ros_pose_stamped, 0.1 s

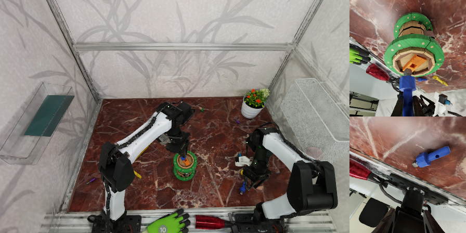R 121 -273 104, -52 14 -84, 29 -90 -33, 38. L 235 19 185, -23 -31 -92, 85 -52 -4, 12. Camera -124 66 885, 63 -1 -78, -1 -100 1
right_pose: {position: {x: 0.1209, y: -0.2728, z: 0.1035}, orientation: {x: -0.941, y: -0.187, z: 0.255, w: 0.123}}
right_gripper: {position: 0.0377}
left_pose: {position: {x: 0.2353, y: 0.0186, z: 0.1851}, orientation: {x: 0.853, y: 0.484, z: -0.178, w: 0.080}}
left_gripper: {position: 0.0116}

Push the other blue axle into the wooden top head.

right_pose: {position: {x: 0.1472, y: -0.2705, z: 0.0901}, orientation: {x: -0.978, y: -0.075, z: 0.172, w: 0.095}}
right_gripper: {position: 0.0504}
left_pose: {position: {x: 0.2379, y: 0.0097, z: 0.1916}, orientation: {x: 0.849, y: 0.480, z: -0.190, w: 0.112}}
left_gripper: {position: 0.0000}
